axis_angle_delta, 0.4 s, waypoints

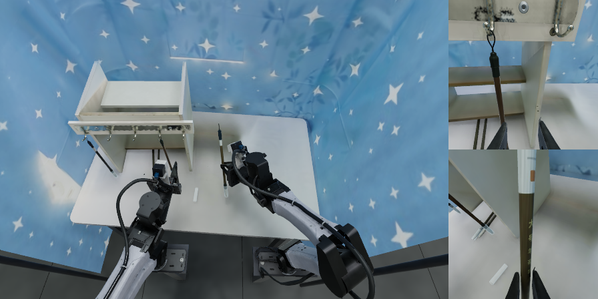R 301 2 171, 59 65 -48, 60 -75 -28, 11. L 266 186 229, 100 -8 -3, -8 -100 2, 29. Camera -117 10 947, 53 0 -85, 3 -100 2

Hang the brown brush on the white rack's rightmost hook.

right position: -2.0 0.5 2.2; rotation: 0.13 -0.71 0.69 16.4; gripper: 0.0
left position: -1.9 -5.1 3.0; rotation: -0.29 -0.07 -0.95 14.9; gripper: 3.0
